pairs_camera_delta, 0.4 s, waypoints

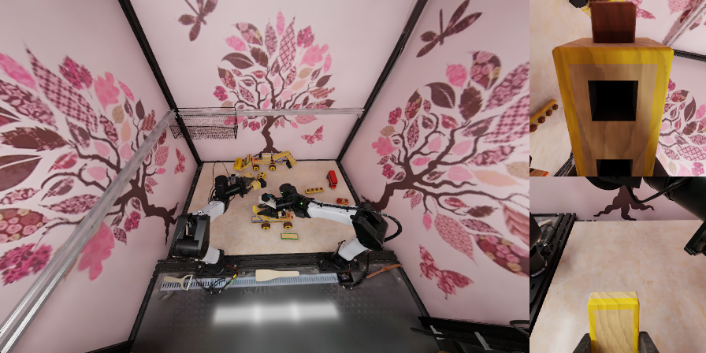R -26 173 760, -92 28 28, -3 -76 65, 31. L -67 32 830, 84 -33 44, 2 -79 -61, 31. Camera 871, 0 -64 -77

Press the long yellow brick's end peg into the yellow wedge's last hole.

R: position x=-7 y=+4 z=+3 rotation rx=+0.8 ry=+6.9 rz=-5.7 grip=-31 | L: position x=+0 y=+0 z=+0 rotation rx=-0.1 ry=+0.0 rz=+0.0 grip=-31
